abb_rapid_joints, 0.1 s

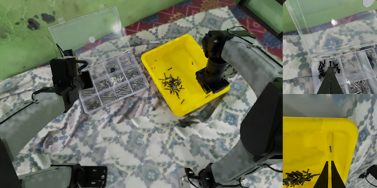R joints 1 113 84 -73 10 64, 319 -254 59, -19 -18 -97, -86 -44 25, 9. L joints 0 89 41 -2 -8 -10, 379 257 55, 64 15 -75, 23 -97 1, 2. Camera 93 1 622, 35 1 -94, 2 -100 -1
T_ROB_R: MoveAbsJ [0.8,112.6,84.3,-73.0,9.9,64.4], vmax, fine, tool0;
T_ROB_R: g_MoveTo 8.8;
T_ROB_L: MoveAbsJ [0.4,88.9,41.3,-2.2,-8.2,-9.9], vmax, fine, tool0;
T_ROB_L: g_MoveTo 1.9;

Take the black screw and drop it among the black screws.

T_ROB_R: MoveAbsJ [0.6,112.9,84.3,-72.8,10.0,64.5], vmax, fine, tool0;
T_ROB_R: g_MoveTo 8.2;
T_ROB_L: MoveAbsJ [0.6,88.8,40.8,-1.9,-8.3,-9.5], vmax, fine, tool0;
T_ROB_L: g_MoveTo 0.0;
